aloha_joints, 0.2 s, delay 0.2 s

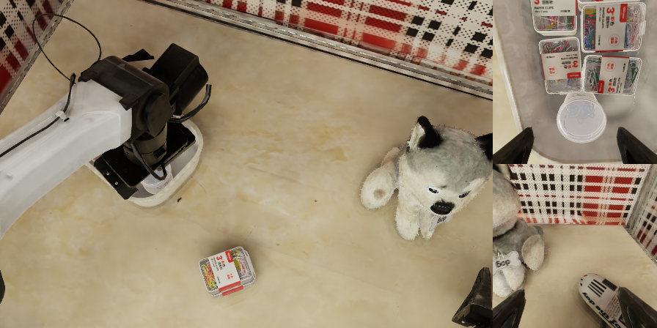R joints 2 91 16 63 3 -2, 381 -303 113, 98 -3 -21, -2 -100 4, 90. L joints -13 118 96 -67 -12 -78, 395 248 82, 7 19 -98, 90 -43 -2, 81. Camera 150 -1 782, 39 14 -91, 33 -94 0
[-0.232, 2.052, 1.671, -1.167, -0.208, -1.356, 0.89, 0.033, 1.589, 0.277, 1.101, 0.058, -0.027, 1.00]

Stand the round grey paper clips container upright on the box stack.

[-0.225, 2.051, 1.665, -1.144, -0.184, -1.350, 0.90, 0.033, 1.589, 0.277, 1.101, 0.058, -0.027, 1.00]
